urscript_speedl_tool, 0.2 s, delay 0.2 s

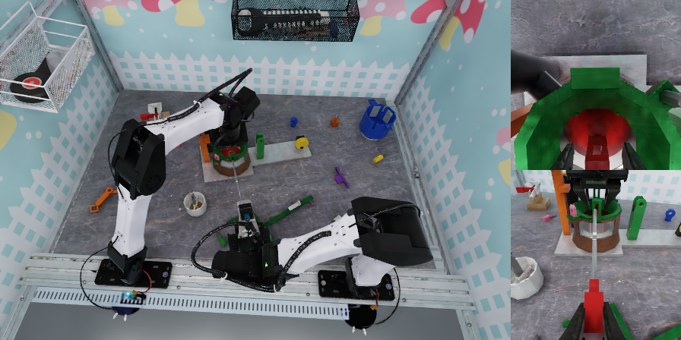R -24 724 338, -20 27 94, 98 -1 21, 14. L -75 741 598, -7 94 34, 98 1 19, 38. Camera 845, 1 83 56, 100 -1 0

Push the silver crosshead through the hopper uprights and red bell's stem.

speedl(in_tool([0.000, 0.000, 0.000, 0.00, 0.00, 0.00]), a=5) # right
rq_move(255) # right
speedl(in_tool([0.000, 0.000, 0.000, 0.00, 0.00, 0.00]), a=5) # left
rq_move(147) # left
